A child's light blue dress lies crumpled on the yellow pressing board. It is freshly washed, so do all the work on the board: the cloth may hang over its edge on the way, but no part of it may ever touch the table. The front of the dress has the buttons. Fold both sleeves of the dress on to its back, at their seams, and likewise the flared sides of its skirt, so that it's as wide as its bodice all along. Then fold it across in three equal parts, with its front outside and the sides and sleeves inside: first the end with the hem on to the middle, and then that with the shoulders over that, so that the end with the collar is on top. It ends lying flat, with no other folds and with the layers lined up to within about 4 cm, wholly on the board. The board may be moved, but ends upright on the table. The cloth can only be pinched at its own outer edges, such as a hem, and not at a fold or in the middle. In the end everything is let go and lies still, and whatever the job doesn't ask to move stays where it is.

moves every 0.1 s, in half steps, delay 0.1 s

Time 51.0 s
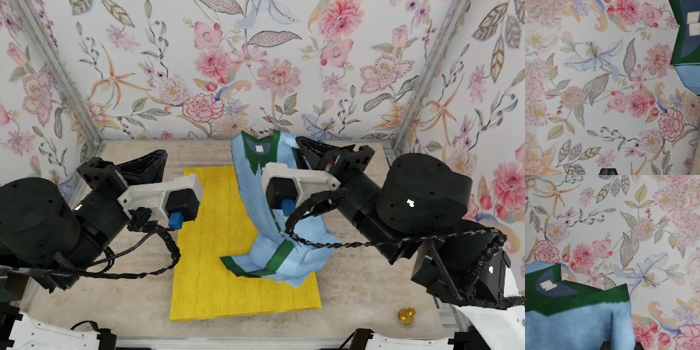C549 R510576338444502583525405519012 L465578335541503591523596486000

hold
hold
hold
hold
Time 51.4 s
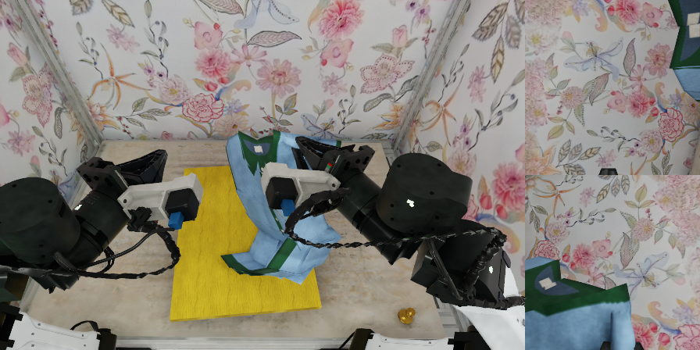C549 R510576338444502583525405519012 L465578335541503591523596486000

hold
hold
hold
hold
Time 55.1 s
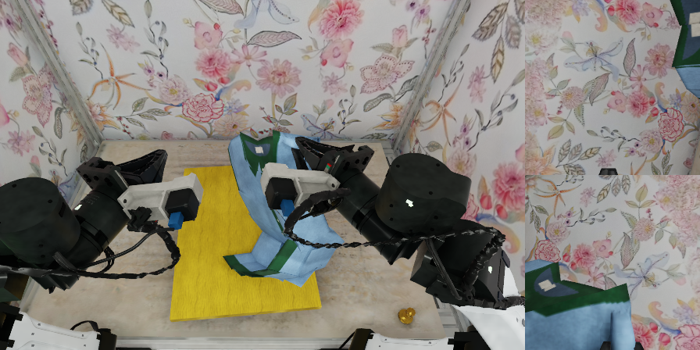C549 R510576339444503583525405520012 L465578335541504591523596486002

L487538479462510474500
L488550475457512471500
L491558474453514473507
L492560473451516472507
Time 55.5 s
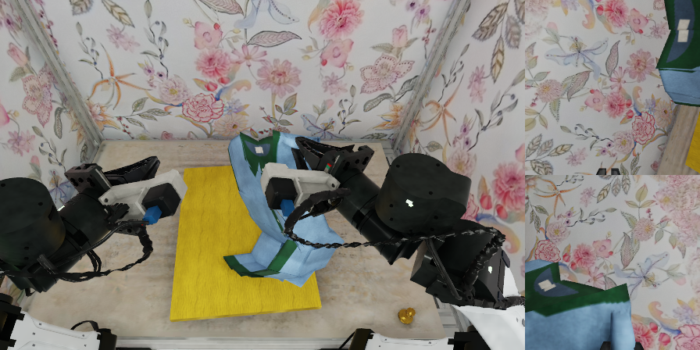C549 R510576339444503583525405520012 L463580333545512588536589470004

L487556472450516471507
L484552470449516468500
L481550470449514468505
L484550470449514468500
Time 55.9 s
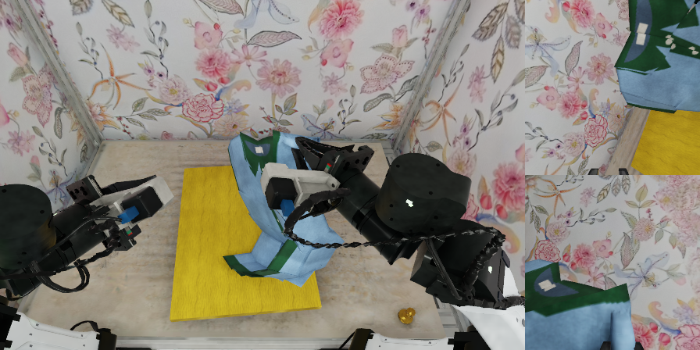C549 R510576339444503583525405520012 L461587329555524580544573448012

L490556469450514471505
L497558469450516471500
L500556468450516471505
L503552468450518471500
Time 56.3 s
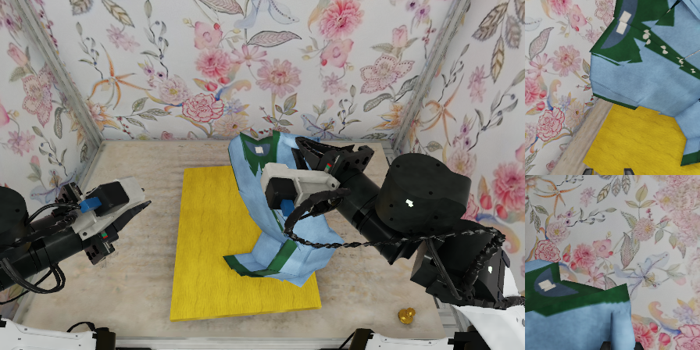C549 R510576339444503583525405520012 L457593325563531571553551432018

L504542466454518469506
L508534467460520470500
L515528467465520474500
L520516475476518481500
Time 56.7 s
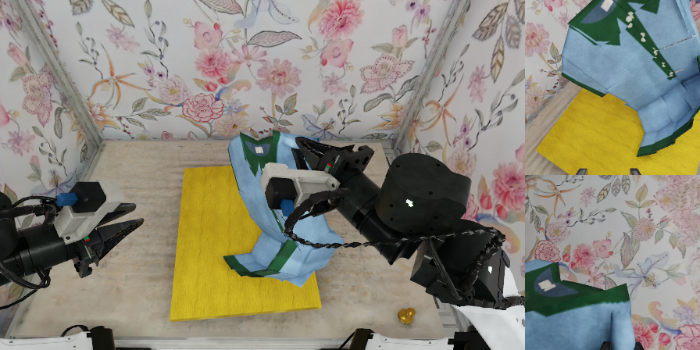C549 R510576339444503583525405520012 L453600322570537562556527421024

L519510476482516483500
L513508480484514484500
L508512484482512483500
L507510483482512483500
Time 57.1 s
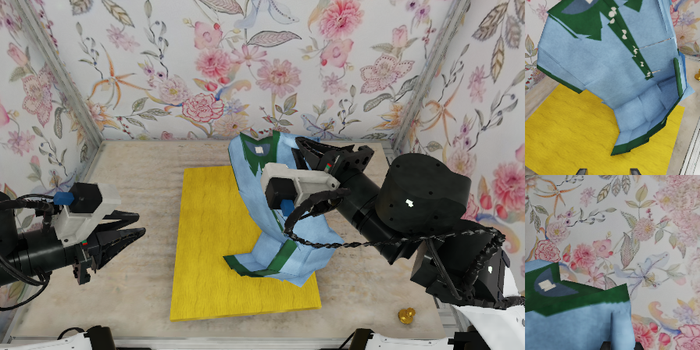C549 R510576339444503583525405520012 L454602320575538555554514417024

L509512480482514483500
L512506482487514487500
L512502486494512491500
L512498489499510494500
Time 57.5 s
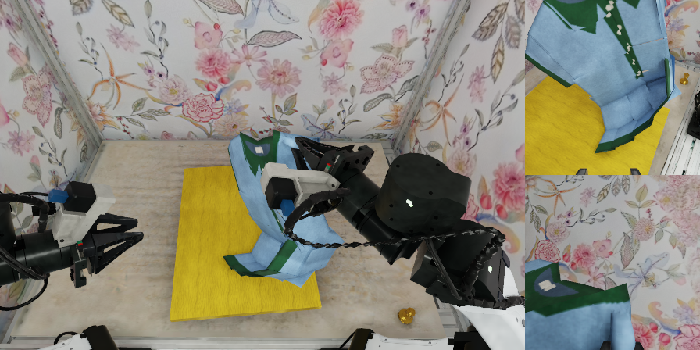C549 R510576339444503583525405520012 L453604319578537550553504415024

L510498492501508496500
L508500496501506496500
L507500497
L506498499
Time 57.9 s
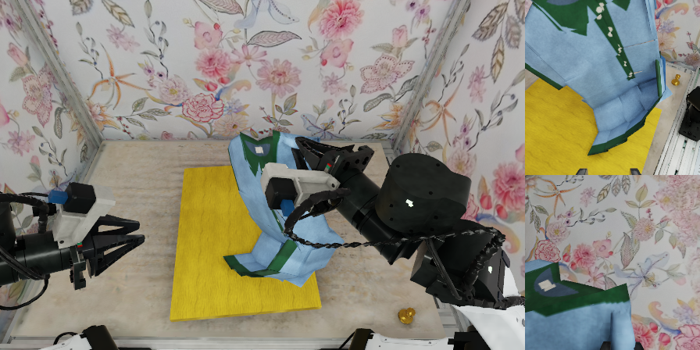C549 R510576339444503583525405520012 L454604317580537547550502414024

L503496499
hold
hold
hold
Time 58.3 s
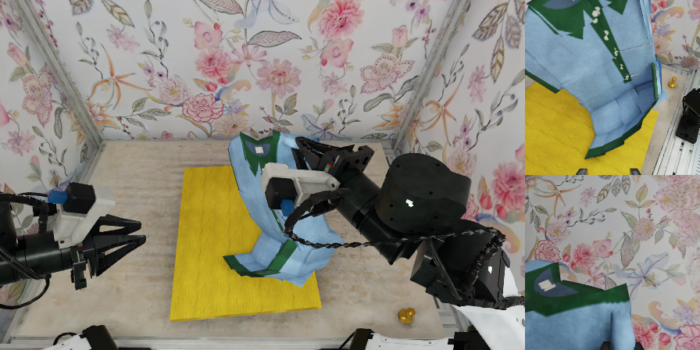C549 R510576339444503583525405520012 L455604317581535546549501413024

hold
R475488498501488498500
R447478496503476499500
R431470492506464502500
R416472491504458501500
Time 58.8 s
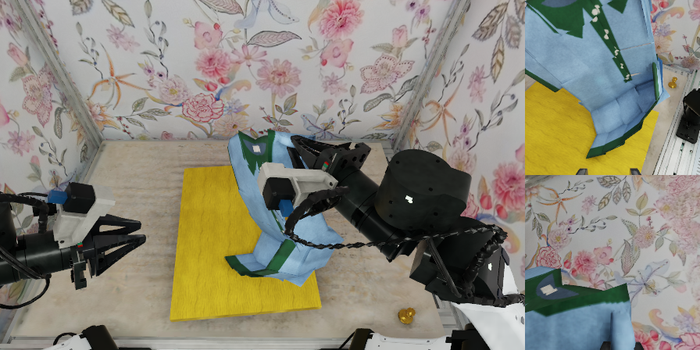C549 R507574338440502580524405521012 L455604317581535547549501413024

R419480488503452502500
R420476482504446505500
R426488481502444504500
R432484476501442506500
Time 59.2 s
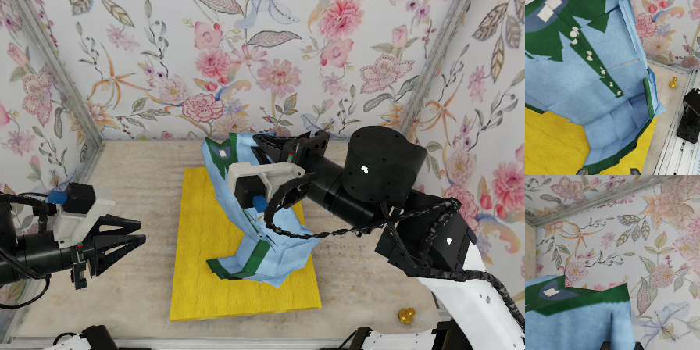C549 R494577339425507566515405528012 L455604317581535547549502413024

R456504490497456505500
R479526505493472503500
R499548519488484499500
R505560528485490497500
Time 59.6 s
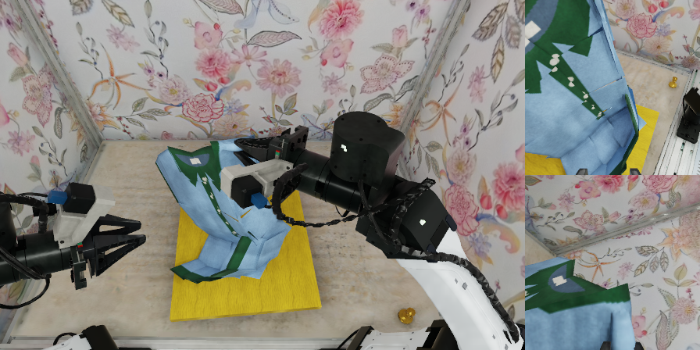C549 R488581341415511551509407535012 L455604317581535547549502413024

R506532516492492502500
R506530519492494502500
R509532526490496500500
R510528524492498502500
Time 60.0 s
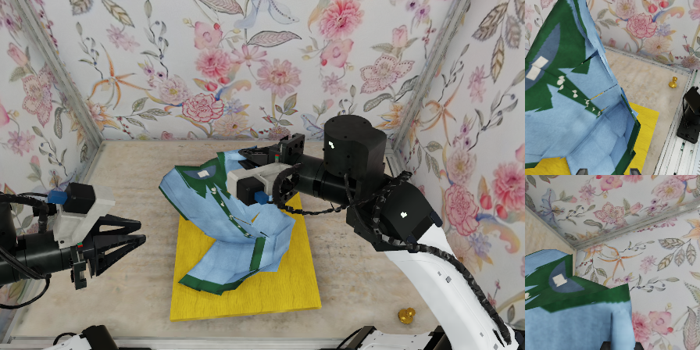C549 R489592346415519549504409542012 L455604317581535547549502413024

R510540531488498499500
R509548537485498497500
R510544538485500497500
R508552544483500496500
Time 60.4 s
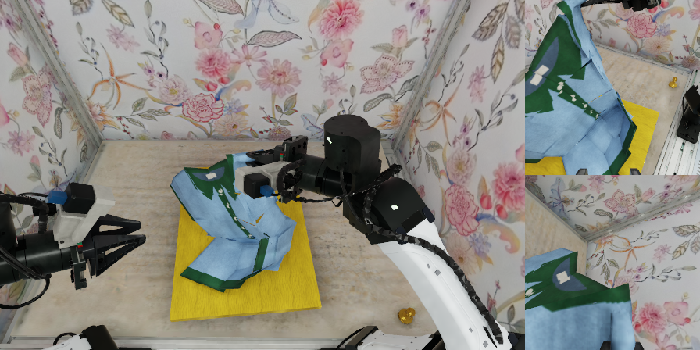C549 R492599352417524550503412548012 L455604317581535547549502413024

R507562546482500495500
R507560543483500493500
R507562546483502493500
R508564549483502493500
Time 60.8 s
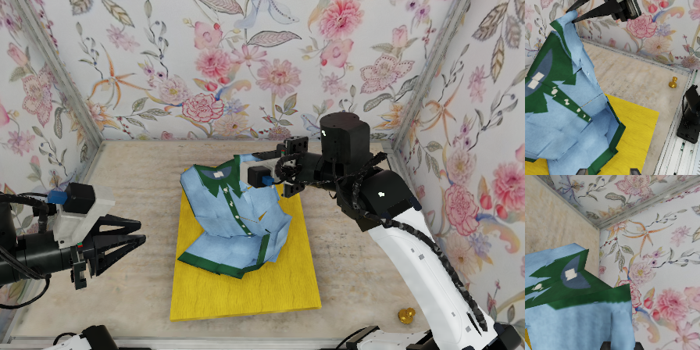C549 R494607359419531550502417555012 L455604317581535547549502413024

R510562543485502494500
R509566547485502494500
R508568549485502494500
R507558546488502497500
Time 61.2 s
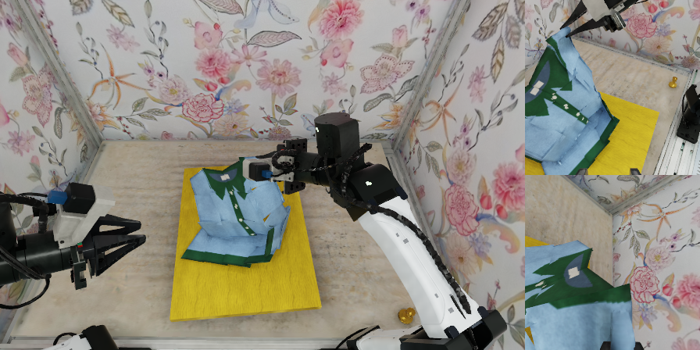C549 R496617367422539550501422562012 L455604317581535547549502413024

R508564549486502495500
R510568550485504497500
R510560546488504497500
R511568548487504498500
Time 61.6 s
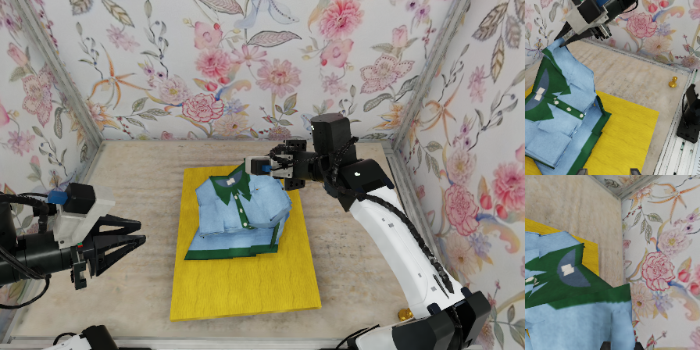C549 R497627375425544550501426568012 L455604317581535547549502413024

R511568548487504498500
R510562546487504498500
R511568548485504497500
R512570549485506497500
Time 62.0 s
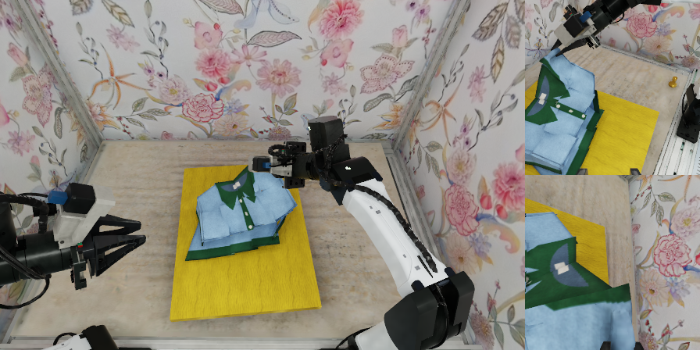C549 R499636382429549550503430572012 L455604317581535547549502413024

R511566544487506498500
R513572545485506497500
R513576548485508497500
R515568546487508498500
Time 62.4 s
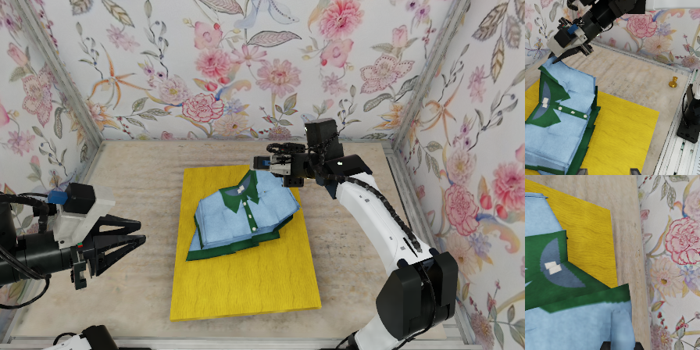C549 R501646389431553549504435576012 L454604317581535547549502413024

R516574547484510499500
R518576551482512498500
R517568546483512496500
R518572548482514495500
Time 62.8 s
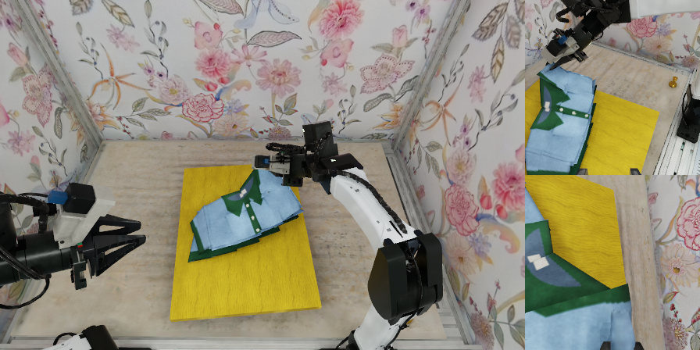C549 R502656396434557548505439579012 L454604317581535547549502413024

R518568551483514496500
R516552547487512498500
R518554551486514495500
R519558554485516494500
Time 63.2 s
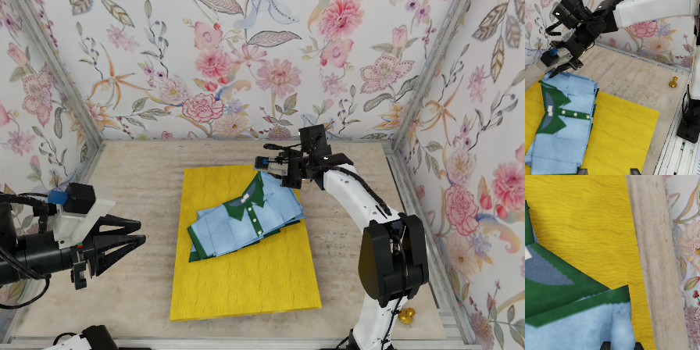C549 R504667403438563547508446584012 L454604317581535547549502413024

R516546545486514495500
R520560542481516492500
R521564541480516491500
R519554532481514492500
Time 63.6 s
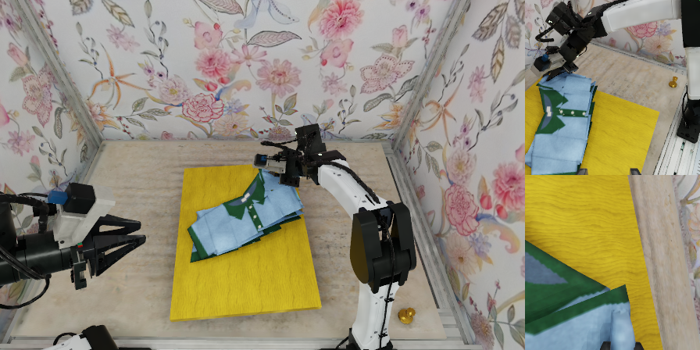C549 R504674410442567547511450586012 L454604317581535547549502413024

R521560526475514490500
R523558520472514491500
R521554522472514491500
R522552510475514490500
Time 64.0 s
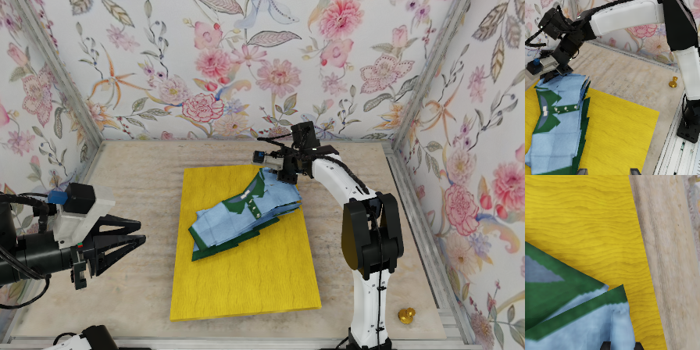C549 R505680416447572545513455588012 L454604317581535547549502413024

R522550503474512492500
R520546499474512492500
R516544501476510493500
R518544498476510493500
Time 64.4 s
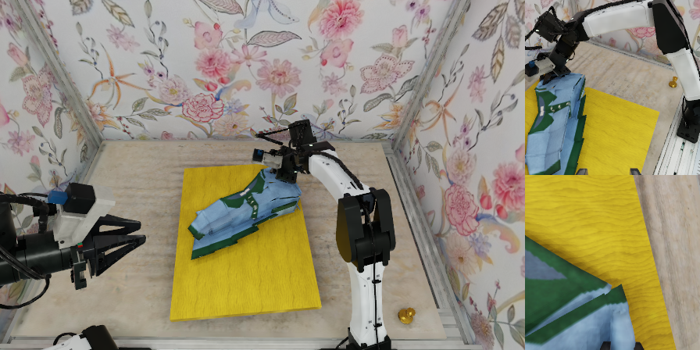C549 R506685418451576542516460590012 L454604317581535547549502413024

R518544495474508492500
R516544494474508492500
R515544496477508491500
R515540488478508493500
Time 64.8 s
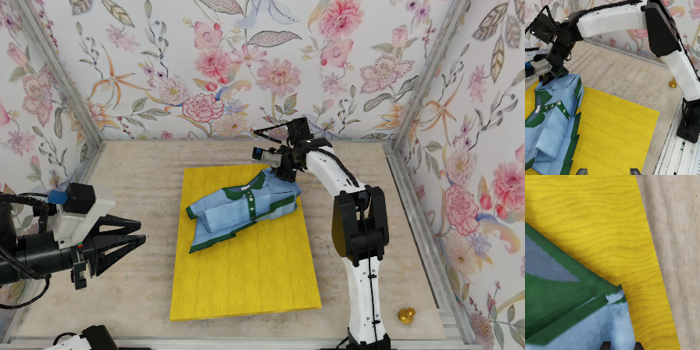C549 R506687420454580540518465592012 L454604317581535547549502413024

R515534486482506495500
R513528487483504496500
R512524489485504497500
R511524491487504498500
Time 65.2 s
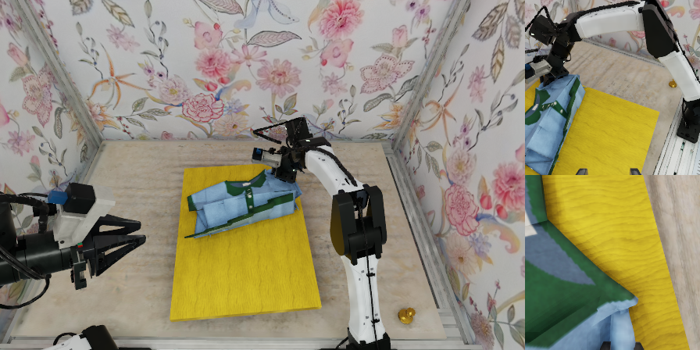C549 R507689420456582538519467593012 L454604317581535547549502413024

R512526489487504498500
R510524490487502498500
R507518493491502499500
R506512495494500498500
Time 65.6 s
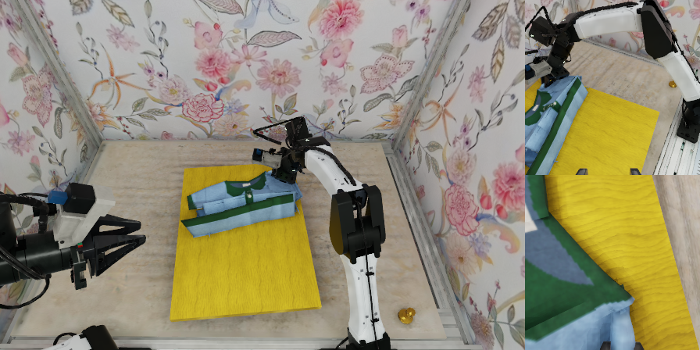C549 R507691420457583536519470593012 L454604317581535547549502413024

R503510492
R500510493
R500510493
R501508496
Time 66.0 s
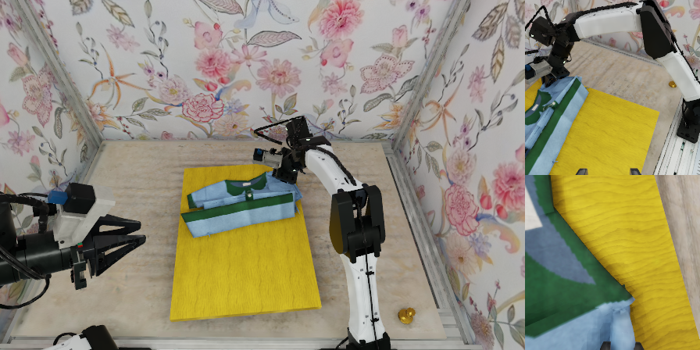C549 R508691419458584535520471594012 L454604317581535547549502413024

R501508496
R501508496
R499508497
R499506497
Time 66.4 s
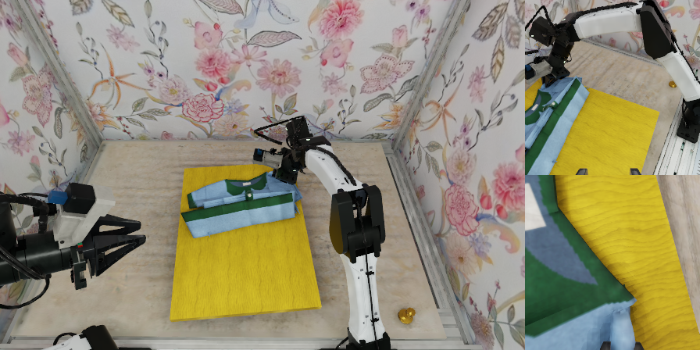C549 R508691419458584535520471594012 L454604317581535547549502413024

R499506497
R499506497
R499506497
R499506497
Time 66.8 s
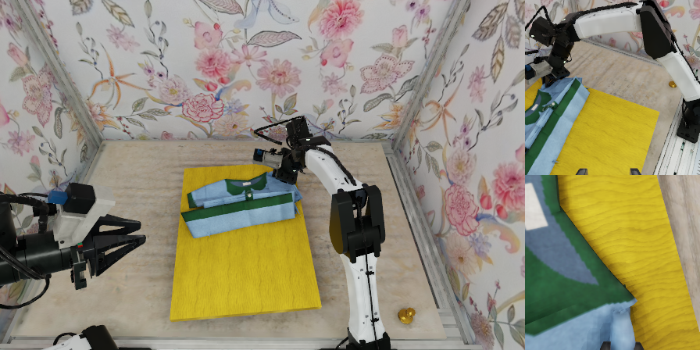C549 R508691419458584535519471594012 L454604317581535547549502413024

R499506497
R499506497
R499506497
R501504498
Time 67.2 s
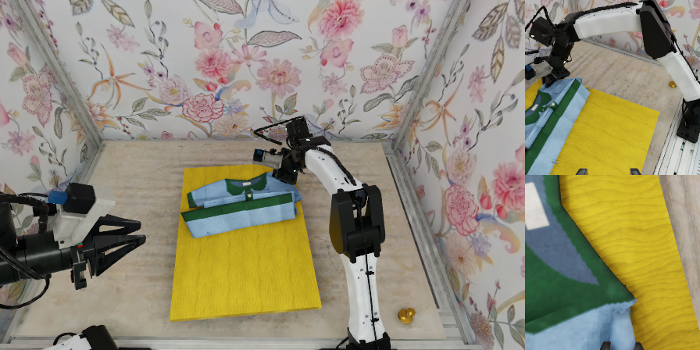C549 R508691419458584534519471594012 L454604317581535547549502413024

R501504498
R501504498
hold
hold
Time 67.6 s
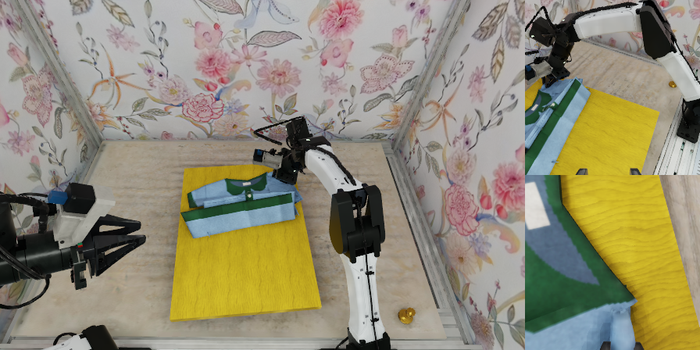C549 R508691419458584534519471594012 L454604317581535547549502413024

hold
hold
hold
hold
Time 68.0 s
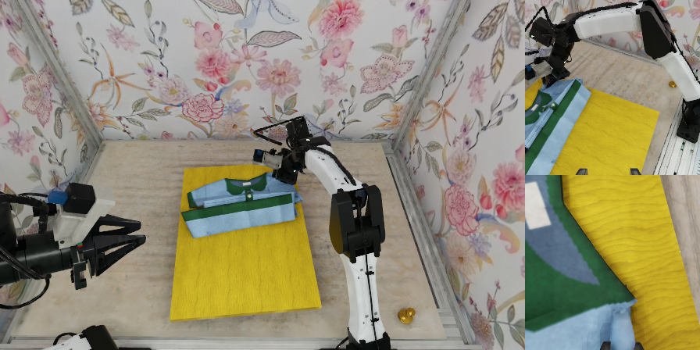C549 R508691419458584534519471594012 L454604317581535547549502413024

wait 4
L508518524498500503500
L513536548496498507500
L522550563494502508500
L528536544497510505500
L533532544498514503500
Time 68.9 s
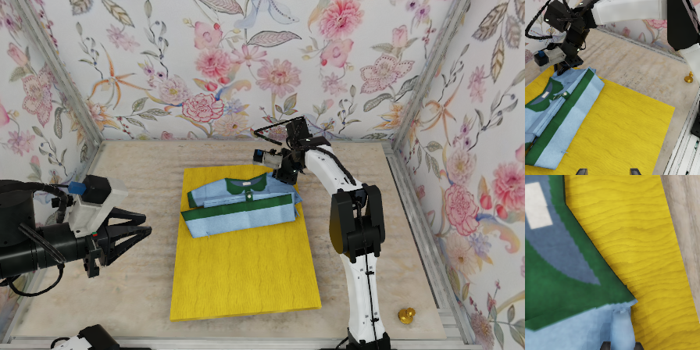C549 R508691419458584534519471594012 L454611325576541550555500417024

L533528547502514501500
L533536559501512503500
L529526546502512501500
L529528549501512503500
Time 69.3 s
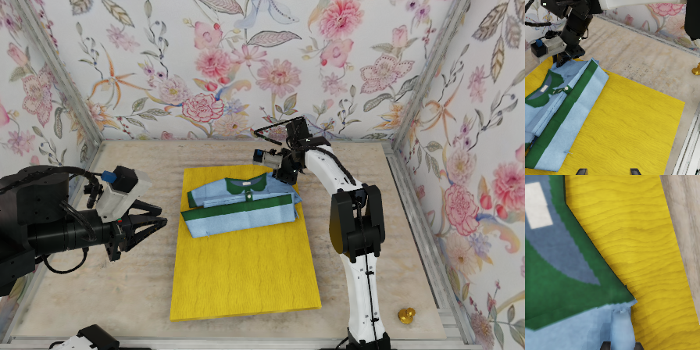C549 R508692419457584534519471594012 L457618334575546548554499416024

L529528554502510501500
L530538562499510502500
L525528548500510500500
L525528548502508501500
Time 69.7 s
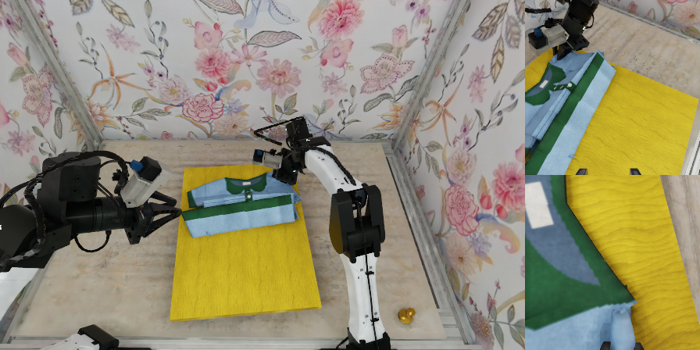C549 R508692419457584534519471594012 L460626344573551545553497415024

L526528551502508501500
L528538562501508503500
L523532552499508502500
L524536553498508503500
